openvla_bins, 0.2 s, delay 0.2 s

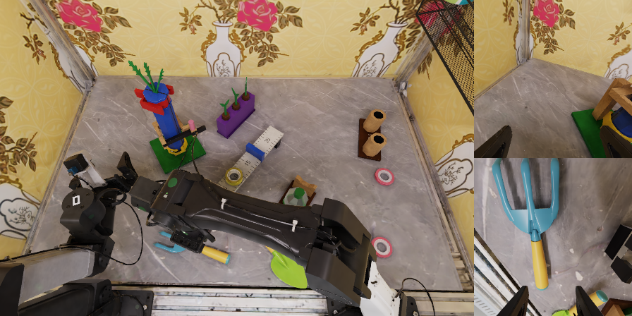R -85 178 626, 3 48 87, 39 -81 43, 45. L -329 11 677, -18 -77 61, 96 -28 -7, 90. Camera 726, -2 -49 -87

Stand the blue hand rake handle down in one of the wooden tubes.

124 130 130 128 128 126 129 128 128 128 128 128 128 255
